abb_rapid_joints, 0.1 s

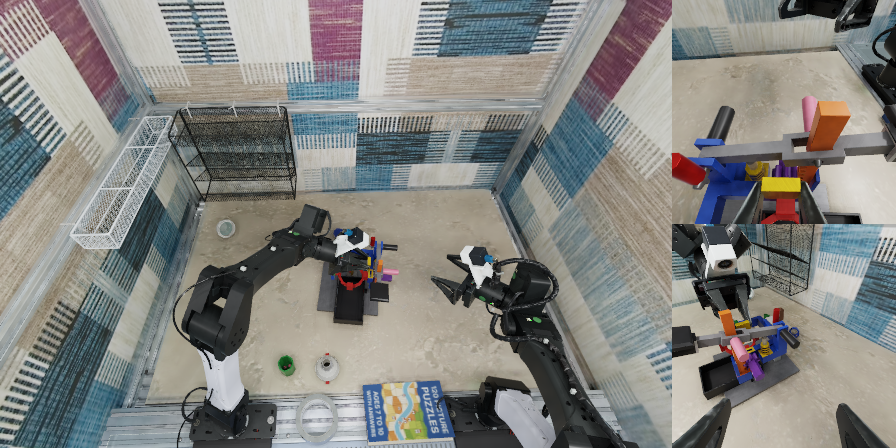R joints -11 50 27 2 -57 -19, 280 -214 223, 66 73 -21, 74 -67 -1, 73. L joints -27 108 79 -21 59 49, 335 -28 178, -10 -91 -41, -99 12 -3, 23. Camera -112 48 915, 62 0 -79, -3 -100 -2
T_ROB_R: MoveAbsJ [-11.0,50.0,26.9,1.9,-57.2,-18.6], vmax, fine, tool0;
T_ROB_R: g_MoveTo 72.8;
T_ROB_L: MoveAbsJ [-27.2,108.1,78.5,-21.4,58.6,48.9], vmax, fine, tool0;
T_ROB_L: g_MoveTo 23.3;

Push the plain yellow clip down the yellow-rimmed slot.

T_ROB_R: g_MoveTo 73.0;
T_ROB_L: MoveAbsJ [-28.1,109.5,78.4,-20.4,58.3,47.7], vmax, fine, tool0;
T_ROB_L: g_MoveTo 0.0;
